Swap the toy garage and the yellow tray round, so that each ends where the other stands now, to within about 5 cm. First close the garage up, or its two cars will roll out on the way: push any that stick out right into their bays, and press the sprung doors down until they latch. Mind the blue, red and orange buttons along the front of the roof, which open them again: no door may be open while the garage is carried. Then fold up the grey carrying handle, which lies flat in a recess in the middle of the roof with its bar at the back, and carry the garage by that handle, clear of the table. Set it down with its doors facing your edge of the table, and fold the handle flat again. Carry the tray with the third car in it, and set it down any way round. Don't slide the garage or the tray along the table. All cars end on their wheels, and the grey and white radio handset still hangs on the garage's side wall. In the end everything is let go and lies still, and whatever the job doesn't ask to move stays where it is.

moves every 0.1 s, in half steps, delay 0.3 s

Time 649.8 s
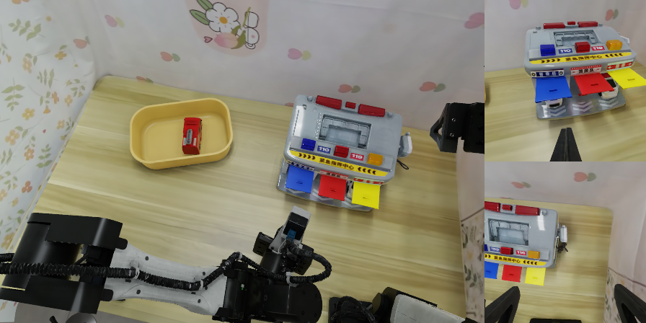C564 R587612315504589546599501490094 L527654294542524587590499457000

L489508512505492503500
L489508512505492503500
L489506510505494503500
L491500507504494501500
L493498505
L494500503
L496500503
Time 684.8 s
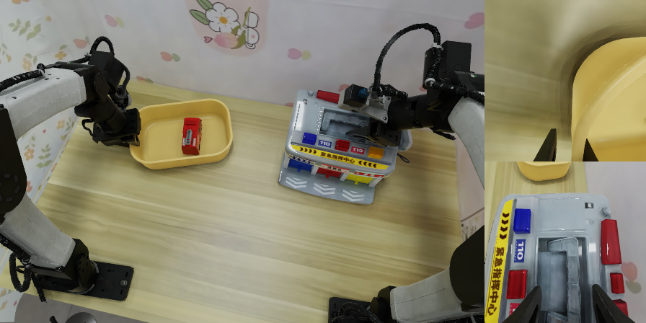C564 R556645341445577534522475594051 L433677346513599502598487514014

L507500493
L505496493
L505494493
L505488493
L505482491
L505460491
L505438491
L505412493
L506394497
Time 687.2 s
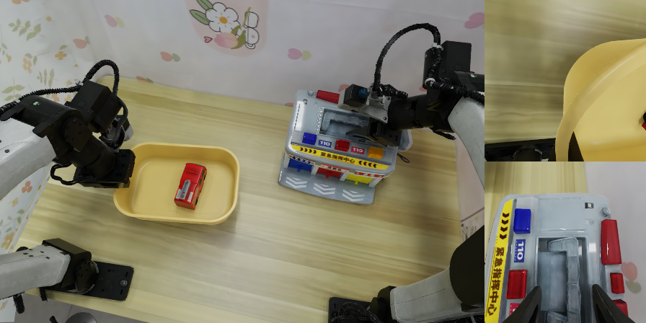C564 R556645341445577534522475594051 L441658310514599500599486491002

L517494445498492502499
L502496471498488502499
L494496485500488502499
L491496491502492502499
L491496491502494502499
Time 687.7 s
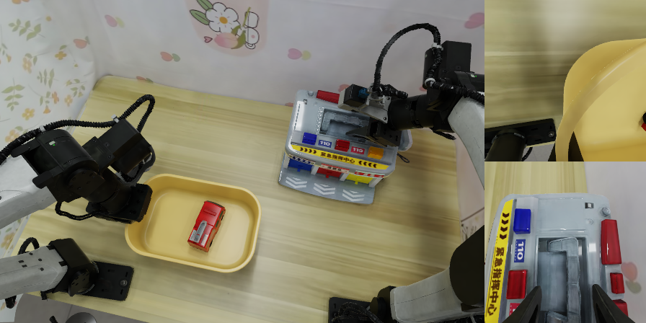C564 R556645341445577534522475594051 L450657295514599496597486482002

L491496491
L491496491
L491496491
L491496491
L491496493
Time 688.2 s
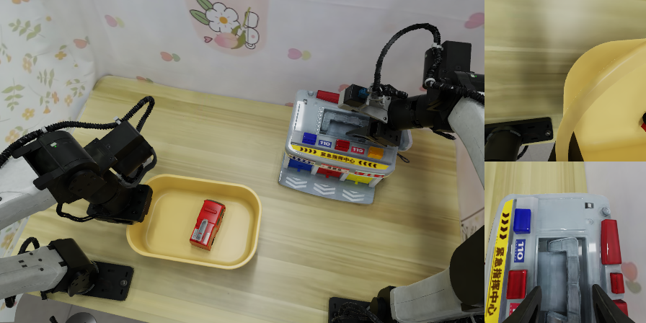C564 R556645341445577534522475594051 L450658294514599496598486486002

L494496497
hold
hold
hold
hold
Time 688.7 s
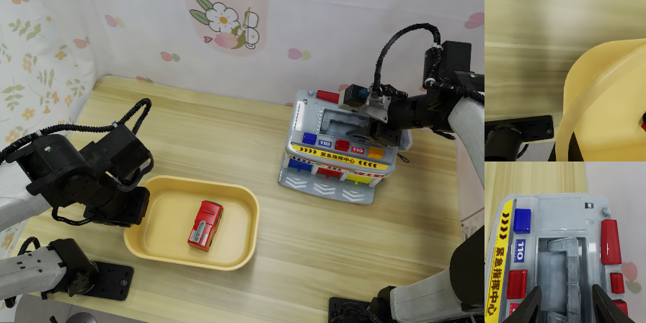C564 R556645341445577534522475594051 L449657293514599497598486486002

R490516497500498500493
R479532497500496500493
R481530491498496500492
R488524484
R498504482
R496496474
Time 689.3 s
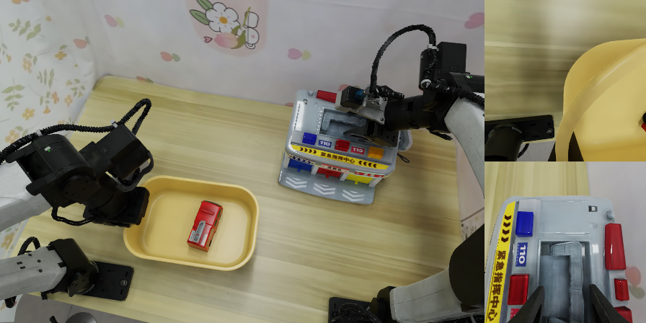C564 R554646340445577532520475595044 L449657293513599497598487487002

R496490468
R495488466
R495496466496504501488
R496504468494504501488
R502516471492504501482
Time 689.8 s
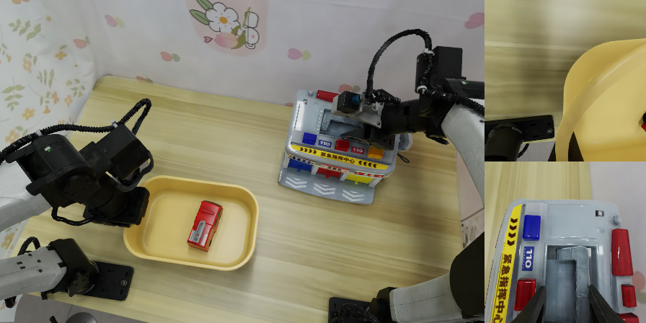C564 R553645339444576533519473594041 L449657293513599497598487487002

R507524479490504501488
R507532481490504501484
R506534483490502501490
R506532485492502501487
R506530485492502501492
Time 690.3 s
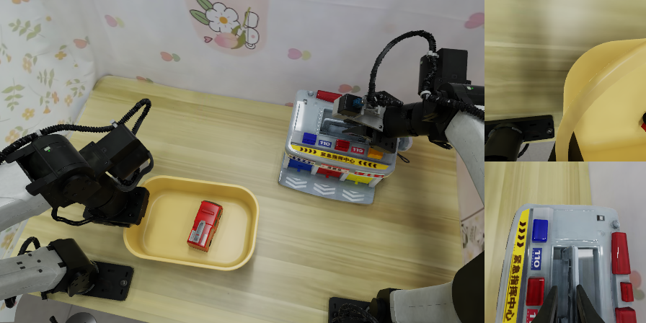C564 R552644337444576535519471594016 L449657293513599498598487487002

R506530483492502499495
R506530485492500499495
R507524489492500499495
R507520493492500499495
R505492503500500502495
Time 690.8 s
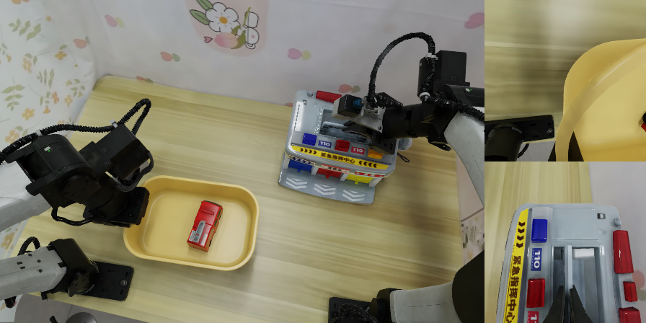C564 R552644337444575535520472594005 L449657293513599498598487487002

R500464512507498505495
R496430517513496506495
R493396521519496509496
R493382525527496508496
R492378527530494510496
R491400521528494510496
R490416516521494509496
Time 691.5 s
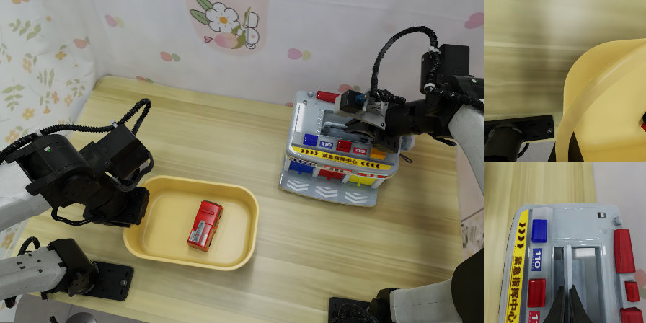C564 R552640335444577531520476595005 L449657293513599498598487487002

R492436513519494509496
R492444515521494509496
R493450521523494509496
R493450525525496509496
R491450525525496509496
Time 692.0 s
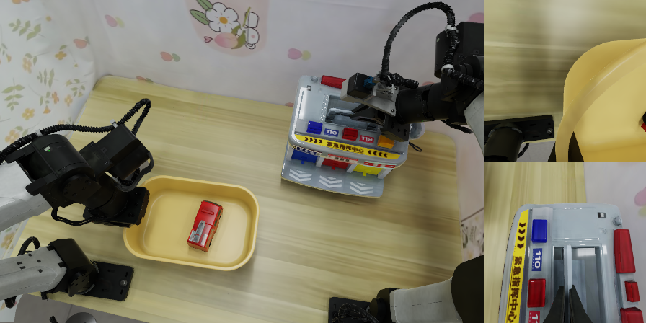C564 R552631336444576533520474594005 L449657293513599498598487487002

R493450525525496509496
R493450525526496511496
R493450525526496511496
R480440527526494511496
R468430529526494511496
R450430531526494511496
R436434535528494510496
R417442542526494511496
R406442549528496510496
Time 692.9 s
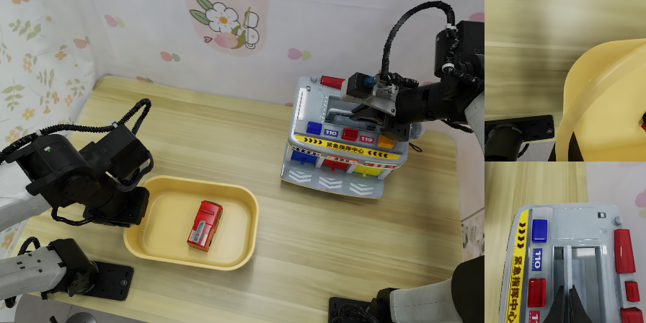C564 R551630336443576532520474595005 L449657293513599498598487487002

R393438561530498512496
R383434571532500514496
R378430578534502515496
R376424580536504515496
R374418582537506517496
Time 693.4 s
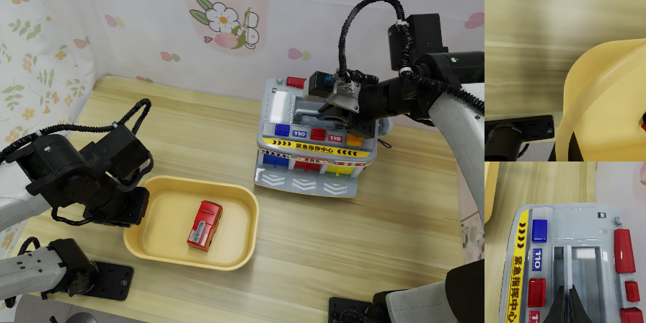C564 R533630335441576526513477596005 L449657293513599498598487487002

R374414582537506519496
R372410582537508521496
R370410581538508523496
R368406579538508523496
R366404579538508525496
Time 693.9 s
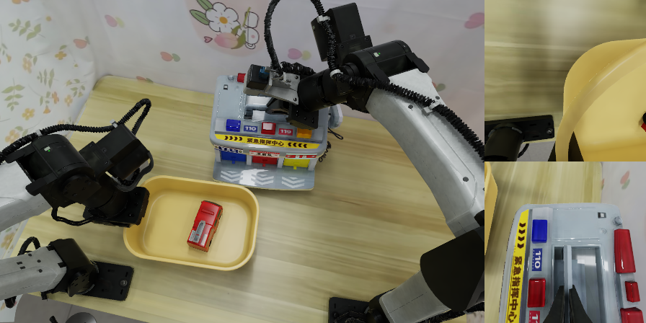C564 R510630339440577523509478597005 L449657293513599498598487487002

R366400579538508527496
R367398577536510527496
R375396572536510527496
R382398567534510528496
R403402556530510526496
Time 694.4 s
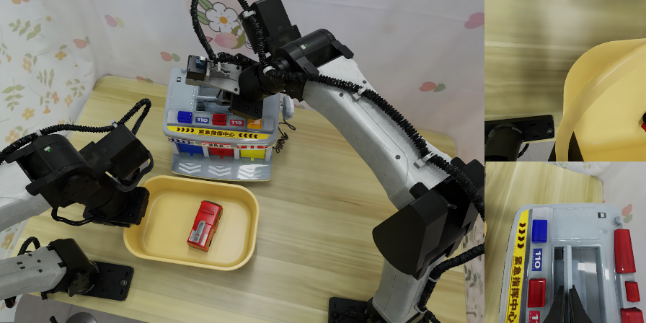C564 R485630345440576523508477597005 L449657293513599498598487487002

R420408552528510524496
R444418546527510522496
R460426544527510520496
R474438542527510520496
R478442543529510522496
